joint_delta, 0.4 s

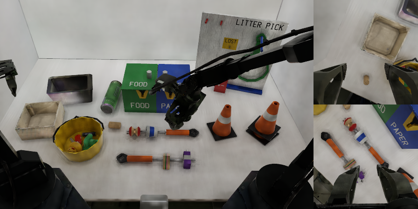R joints 38 0 43 4 30 -15, 255 -66 117, 19 21 -96, 78 -63 2, 42. L joints 34 -7 31 -3 59 6, 272 467 211, 13 6 -99, 47 -88 1, 66. Camera -257 -6 697, 72 1 -70, 1 -100 0

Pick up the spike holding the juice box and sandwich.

R596623357453662491501
